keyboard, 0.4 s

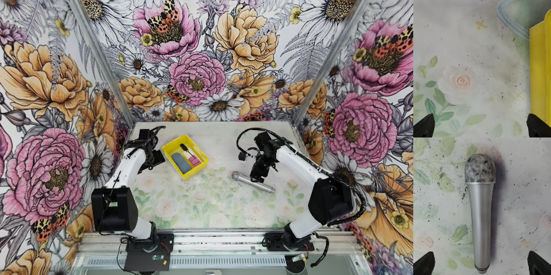R 243 779 422, -16 99 5, 42 2 91, 93. L -279 759 452, -15 96 25, 85 0 52, 92. Camera 902, 0 77 64, 100 0 0

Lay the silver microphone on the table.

R> a1
